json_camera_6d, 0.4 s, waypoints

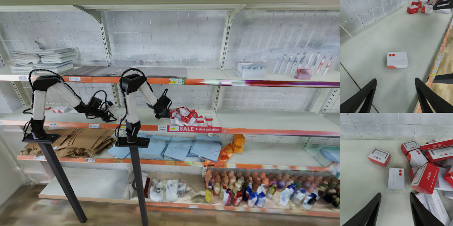R -40 21 1239, 16 25 96, 99 0 -17, 58. L -447 35 1224, 67 29 69, 56 41 -72, 76. Camera 666, 0 -87 -49
{"right": {"position": [-0.040, 0.021, 1.239], "rotation": [0.043, -0.968, 0.245, 0.986, 0.002, -0.166], "gripper": 0.058}, "left": {"position": [-0.447, 0.035, 1.224], "rotation": [0.485, -0.868, -0.108, 0.565, 0.406, -0.719], "gripper": 0.076}}

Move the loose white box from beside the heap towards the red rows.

{"right": {"position": [-0.037, 0.013, 1.248], "rotation": [0.076, -0.988, 0.137, 0.985, 0.053, -0.165], "gripper": 0.058}, "left": {"position": [-0.436, 0.030, 1.228], "rotation": [0.473, -0.875, -0.102, 0.585, 0.399, -0.707], "gripper": 0.076}}
